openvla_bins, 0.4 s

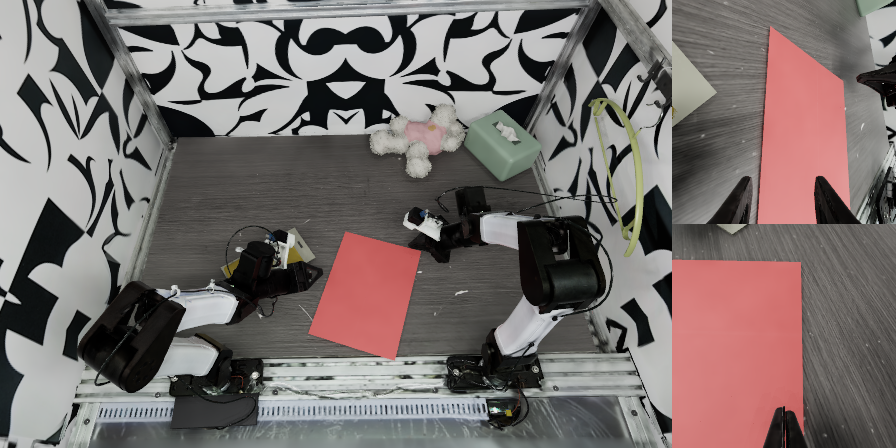R 198 52 1017, -69 21 69, 27 -81 52, 0. L -57 121 971, 72 -8 69, 66 -23 -72, 39. Camera 944, -3 -54 -84

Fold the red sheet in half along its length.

129 129 128 128 128 128 0 128 128 128 127 129 128 108
